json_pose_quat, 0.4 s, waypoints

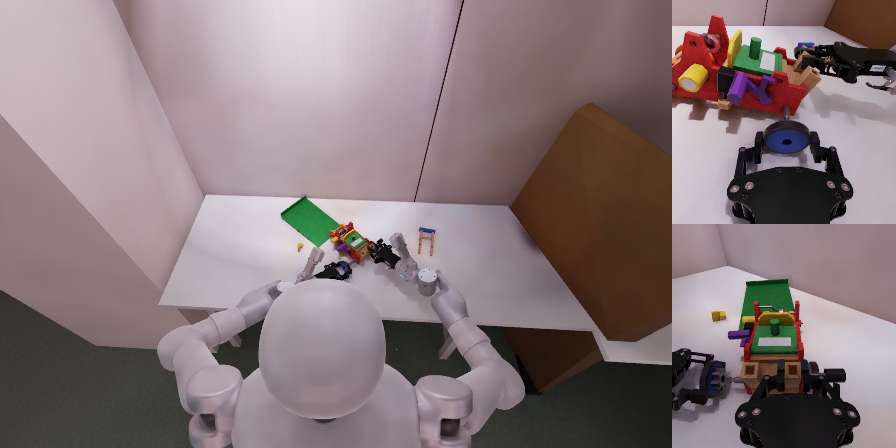R 604 -129 79, 71 67 -21, 69 -73 -2, 18. L 536 -19 31, 61 -75 -27, -70 -66 26, 54. Camera -122 -31 1109, 63 4 -78, 4 -100 -1
{"right": {"position": [0.604, -0.129, 0.079], "rotation": [0.238, -0.726, -0.283, -0.580], "gripper": 0.018}, "left": {"position": [0.536, -0.019, 0.031], "rotation": [0.331, 0.759, -0.241, 0.506], "gripper": 0.054}}

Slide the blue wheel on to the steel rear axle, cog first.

{"right": {"rotation": [0.240, -0.727, -0.281, -0.579], "gripper": 0.004}, "left": {"position": [0.538, -0.022, 0.029], "gripper": 0.051}}
